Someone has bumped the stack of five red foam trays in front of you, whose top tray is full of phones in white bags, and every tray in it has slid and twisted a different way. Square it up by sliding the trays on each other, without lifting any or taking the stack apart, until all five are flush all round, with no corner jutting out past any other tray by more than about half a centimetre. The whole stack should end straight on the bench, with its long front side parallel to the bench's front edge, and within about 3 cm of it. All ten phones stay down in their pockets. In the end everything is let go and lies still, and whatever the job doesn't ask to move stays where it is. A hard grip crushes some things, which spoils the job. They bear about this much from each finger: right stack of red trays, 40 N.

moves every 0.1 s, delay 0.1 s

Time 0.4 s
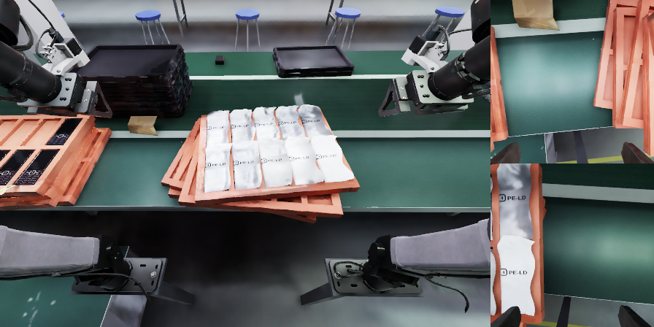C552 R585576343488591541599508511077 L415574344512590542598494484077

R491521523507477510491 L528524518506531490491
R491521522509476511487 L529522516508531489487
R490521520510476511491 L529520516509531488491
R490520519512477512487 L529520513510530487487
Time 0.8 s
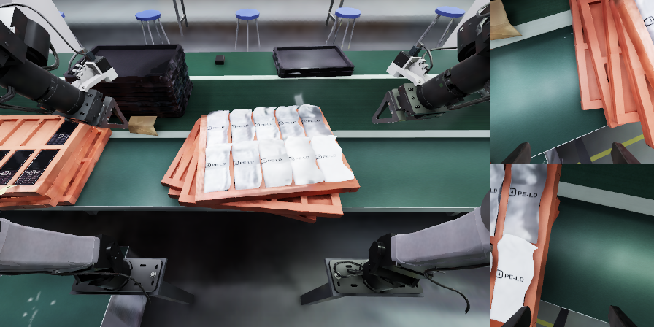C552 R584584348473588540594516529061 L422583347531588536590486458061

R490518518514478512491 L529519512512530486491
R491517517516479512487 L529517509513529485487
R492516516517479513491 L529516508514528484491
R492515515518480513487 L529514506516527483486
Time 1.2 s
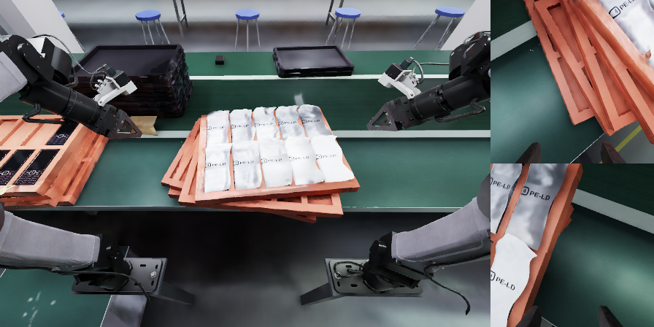C552 R584592352457580541586521547044 L429592349549581531574480436045

R493514514519481513491 L529514504517526482490
R492513511521482513487 L528512503518525481486
R492511510523483513491 L528510502519524481491
R493510508524484513487 L527508500521523480486
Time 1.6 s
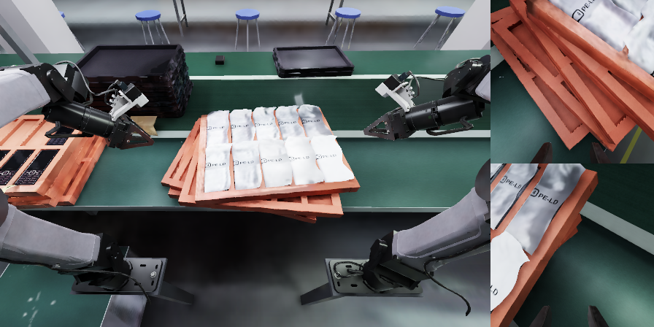C552 R584600354444569545575521562027 L436599348566570526554478419027

R493509507525485513491 L527506498521522480491
R493508505526487513487 L527505496522521479487
R492506503525488512491 L526503496521518479491
R492501503521491510500 L521499496518514482495
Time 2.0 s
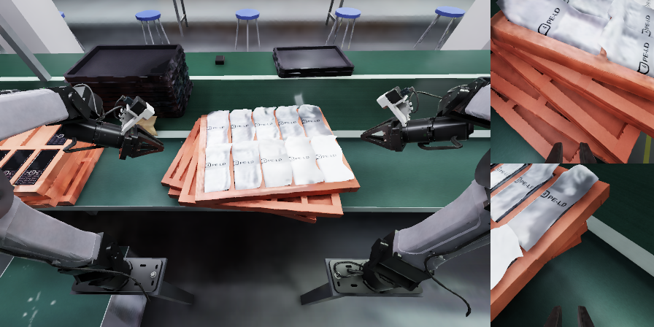C552 R584606356433555550566514574010 L442605347580555522535486408010

R491498503518493509500 L519496497515511485500
R490497501515494508500 L518494498512510487500
R490499499512495508500 L518496497509509488500
R492500499509496508500 L517498496507508489500
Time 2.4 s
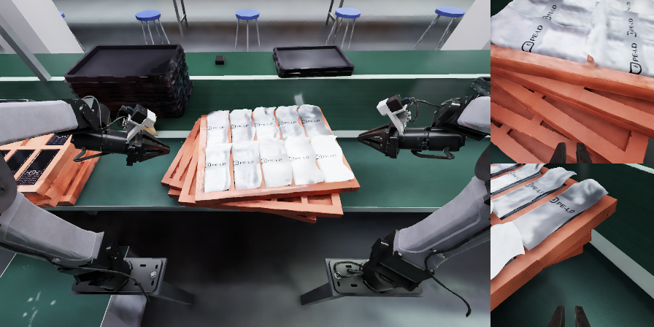C552 R582607356428546552561504579010 L445606347586547521526495404010

R492500498508497508500 L515498495506507489500
R492500498507497508500 L515498495505507489500
R492500497506497508500 L515498495505507489500
R493499498505497508500 L513498494503506490500
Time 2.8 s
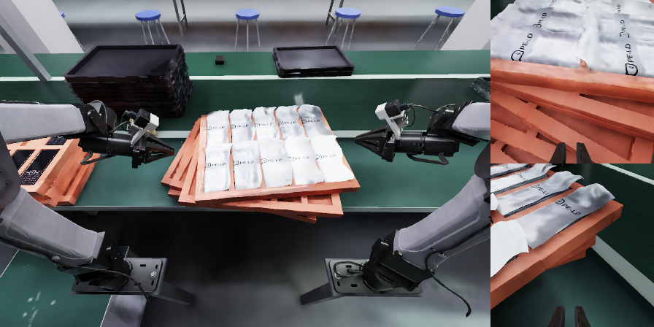C552 R581609356426542553558500581010 L448608346589542518521499402010

R494498498504498507500 L510496495502504491500
R494496497503499507500 L508494496501503492500
R495495497502499507500 L507493496501502493500
R495495497501499507500 L507494495500502493500
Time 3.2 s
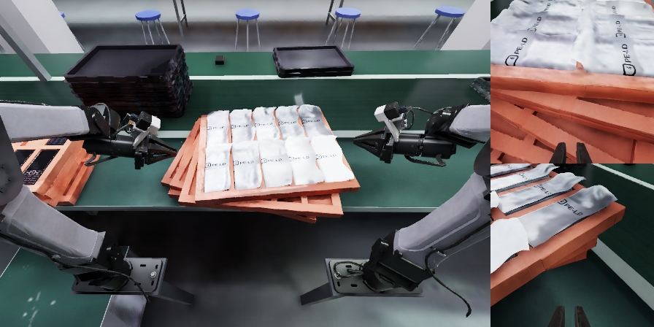C552 R581610356425540553557499582010 L449608346590540518519501402010

R495494497501500507500 L507494495499502493500
R496496497500500507500 L506494496499502494500
R497498497499500506500 L504495497499501495500
R498498498499500504500 L502497497499501497500
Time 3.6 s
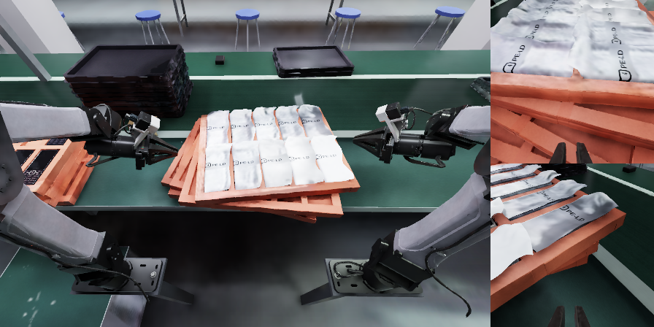C552 R580608356423536553557499582010 L450607346592536517517501402010

R498500498498500502500 L501499497
R498500498 L501500497
R499500498 L500501498
R499500498 L500501498
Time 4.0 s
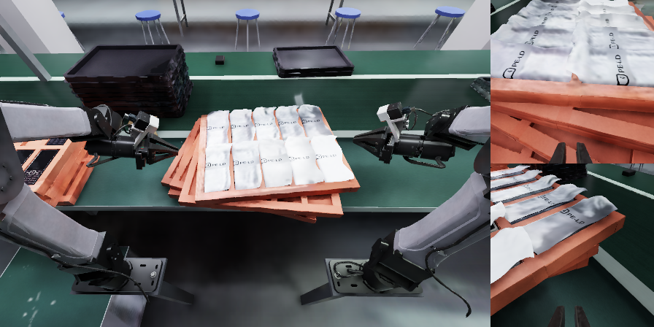C552 R580608356423535553557500582010 L450606345593534516517501401010

hold
hold
hold
hold
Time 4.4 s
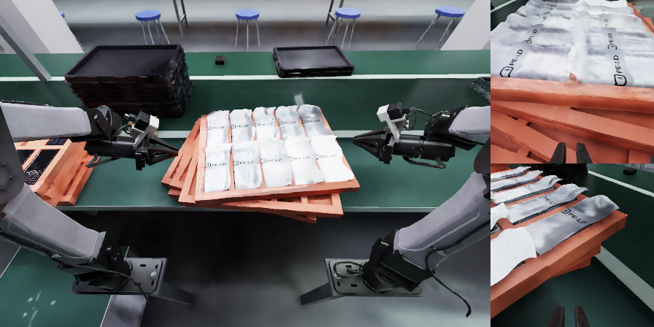C552 R579608356422535553557502582010 L450607345593534516517499401010

hold
R490504500500496499500 L511504503500504501500
R479508500500493499500 L522507506500509501500
R475511500500491499500 L528508508500511501500
R472513500500490499500 L525506513503510501500
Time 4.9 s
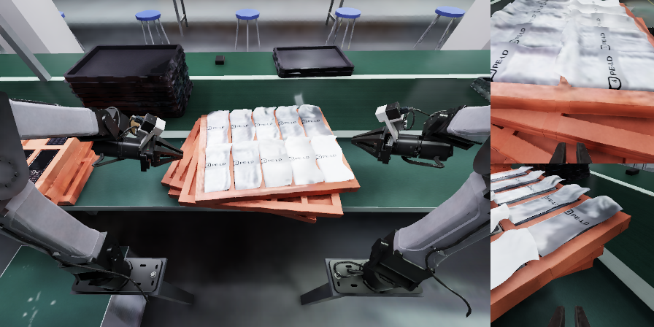C552 R575609355420535549553503585010 L457610344594534506508495400010

R478512501501492499500 L519503514505508501500
R482512501502493498500 L516502514506506501500
R485511502503494498500 L514502513506505501500
R486510503504494498500 L514502511506505500500
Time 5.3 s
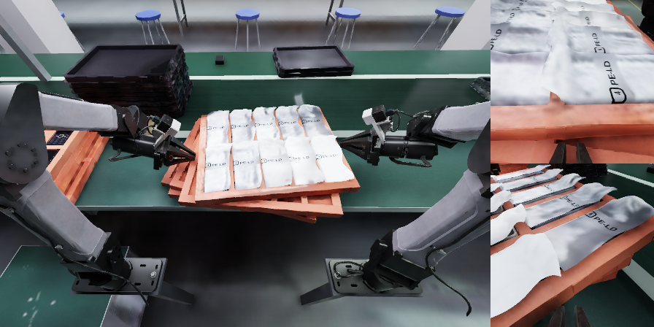C552 R569611354416535543547505588010 L463612344594534497499494400010

R484507498501495502500 L512495508506504497500
R481502493499495506500 L512489505505503495500
R474496487496494511500 L514482503506504491500
R466490482493493516500 L516475502507504488500
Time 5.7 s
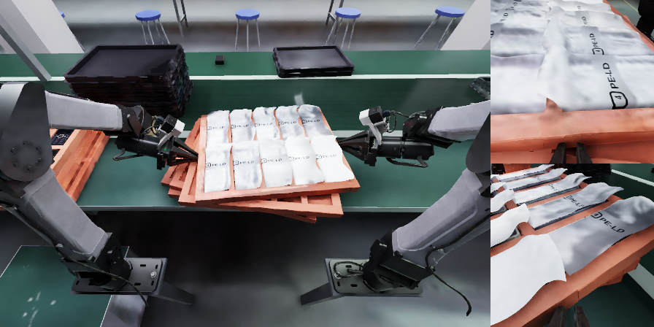C552 R568611354416534542546505588009 L464612344594534495498493400009

R463487474493493518500 L513473505507503487500
R460485467493493519500 L510471507507501486500
R457485460493493518500 L507472509506500486500
R456483456493493517500 L505472511506500487500
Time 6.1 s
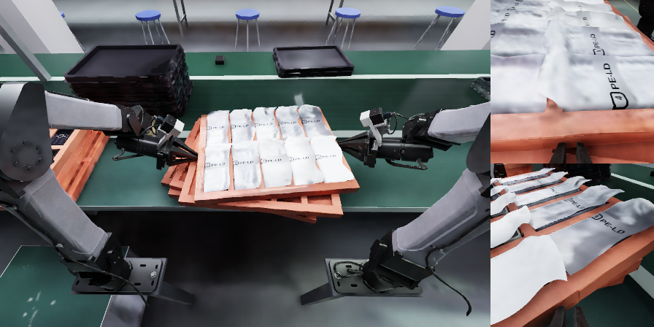C552 R567611352415531543547506588008 L463612345594534497499493400009

R457483456494493515500 L506472511506500487500
R459484458494493514500 L508472510506501487500
R459484459494493514500 L509473510505501487500
R460484460495493514500 L510473511505502487500
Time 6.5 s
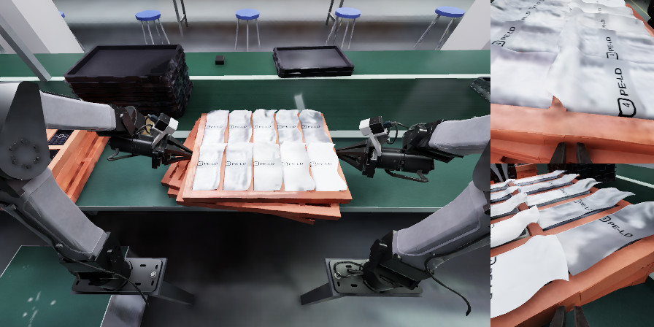C552 R563611344415531543547506588008 L459612347594534502505492400009

R463483467495492515500 L513473509506503487500
R466483474494492515500 L516473507506504487500
R476489484496494510500 L513480506506503491500
R484495489498495504500 L508487510507502495500
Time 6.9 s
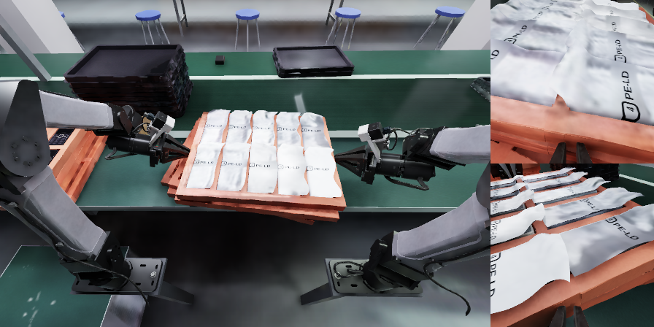C552 R562611341416531544547506588008 L457612348594534503506492401009

R492501495500497499500 L503493513507501498500
R500507500502498493500 L498500516508500502500
R499506500502498493500 L499499516508500502500
R508506499502502494500 L490499516508497502500
R515506498502506494500 L483498515508494502500
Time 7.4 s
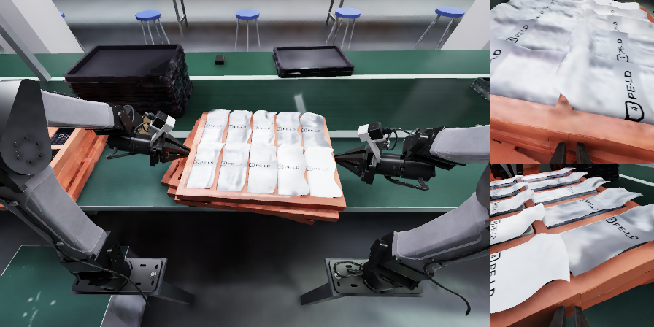C552 R562611341416531544547505588008 L457612349594534503506493400009

R516506498502506494500 L482498514507494502500
R511509497502504494500 L486503510507495502500
R504511498503501494500 L493507506506498502500
R501513497503500494500 L497510503506499502500
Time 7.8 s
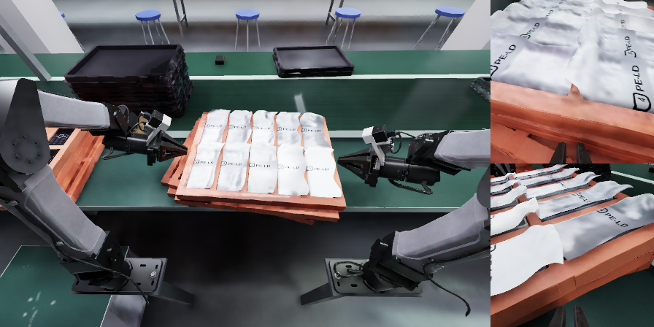C552 R565613339418532547552508585008 L455613351594534507510494401009

R502513500504500493500 L498510503506499502500
R503512502505500493500 L498511503506499502500
R504512503505500493500 L498511504505499502500
R503513503504500494500 L498510504505499502500
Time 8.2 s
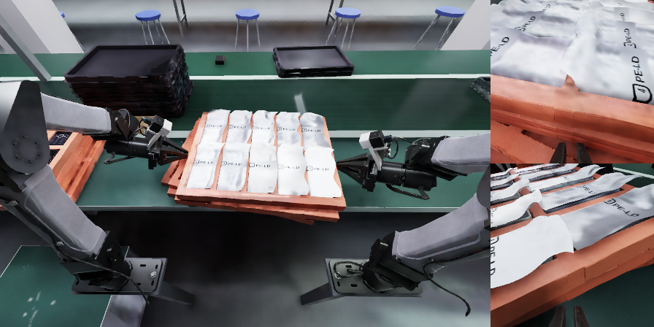C552 R564616338418532547552507585008 L455615350594534508510496401009

R503512503504500494500 L498510504504500502500
R504511503503500494500 L498508504503500501500
R504509503503499494500 L498507505503499501500
R504508504502499495500 L498504505504499502500
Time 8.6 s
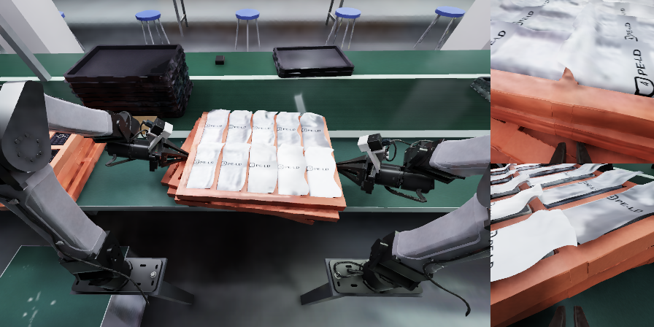C552 R564617338418532548552505585008 L455617349594534508510495401009

R504507504502500495500 L498503505504499502500
R504506504502500495500 L498502505504499501500
R504505504503500495500 L498502505503499501500
R503505503502500496500 L498502504503499501500
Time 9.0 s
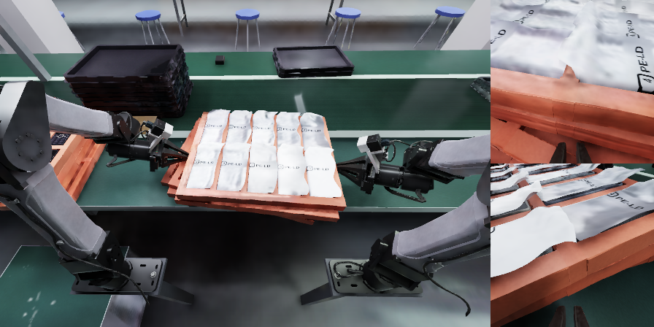C552 R564618338419533548552504585008 L455618350594534509510498401009

R502504502502500497500 L499501503
R501503501 L499501502
hold
hold
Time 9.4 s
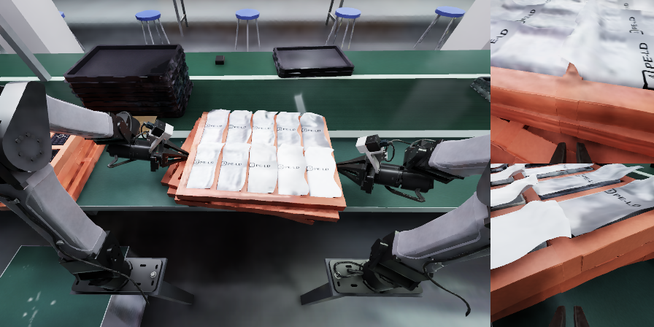C552 R565619339420535548552501585008 L454618351594534510510500401009

hold
hold
hold
R494500499499498500500 L503498500500502501500
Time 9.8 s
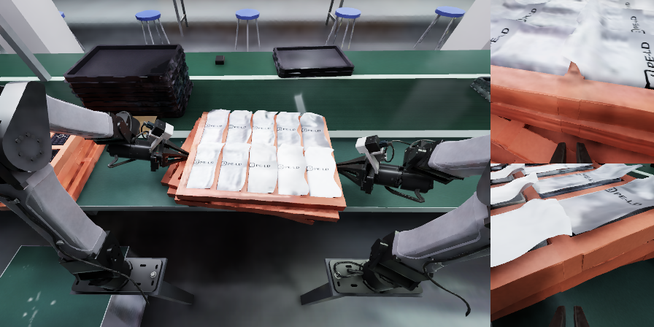C552 R565619339420535548552501585008 L454618351593534510511499401009

R489500498499495500500 L507498500500503501500
R487500498500494500500 L509497500500504500500
R485500497500494500500 L510496501500504500500
R487500498500495500500 L509495502500504500500
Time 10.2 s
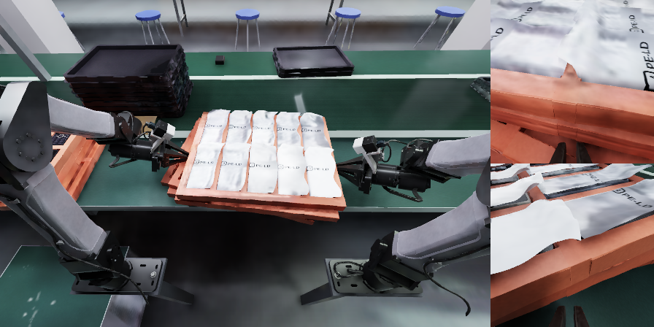C552 R562620338418535545548501587008 L456618350593535508508499400009

R488500498500495500500 L508495503500504500500
R488496494498496504500 L511493497497504497500
R486493489496497508500 L514490491495505493500
R481486488496496513500 L517482491497505489500
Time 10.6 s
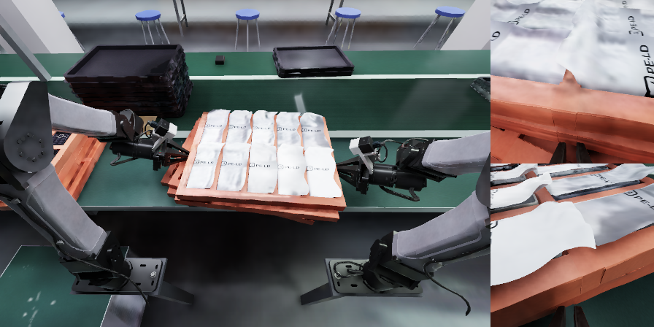C552 R561620338417535544547501588008 L456618351593536507508500400009

R477479486497496517500 L519474492498506486500
R475476488498495518500 L519471501500506485500
R473473490500493519500 L518468509502505484500
R472473491500492518500 L517468516502505484500
R470472492501491518500 L516469520502505484500
